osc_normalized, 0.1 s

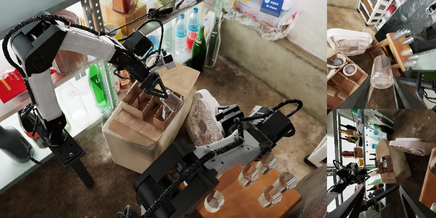R 388 -148 281, 37 75 -55, -2 -58 -81, 74. L 361 76 220, 27 -77 -58, -51 -62 59, 46. Camera -32 -327 960, 39 40 -83, 72 -69 0

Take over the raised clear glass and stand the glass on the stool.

[0.015, 0.067, 0.001, 0.109, 0.011, 0.026, -0.59, 0.029, -0.035, 0.079, -0.151, -0.091, 0.000, 0.99]
